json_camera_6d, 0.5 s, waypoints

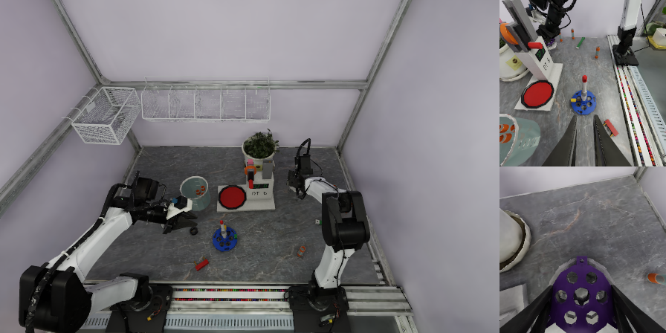R 233 62 998, 15 1 99, 97 20 -15, 75. L -196 188 749, 86 28 43, 7 76 -64, 20. Camera 886, 0 -64 -77
{"right": {"position": [0.233, 0.062, 0.998], "rotation": [0.197, -0.980, -0.024, 0.969, 0.198, -0.150], "gripper": 0.075}, "left": {"position": [-0.196, 0.188, 0.749], "rotation": [0.510, -0.582, -0.634, 0.070, 0.762, -0.644], "gripper": 0.020}}

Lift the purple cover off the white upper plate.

{"right": {"position": [0.234, 0.052, 0.983], "rotation": [0.197, -0.980, -0.016, 0.969, 0.197, -0.151], "gripper": 0.034}, "left": {"position": [-0.196, 0.188, 0.749], "rotation": [0.511, -0.583, -0.632, 0.071, 0.761, -0.645], "gripper": 0.019}}
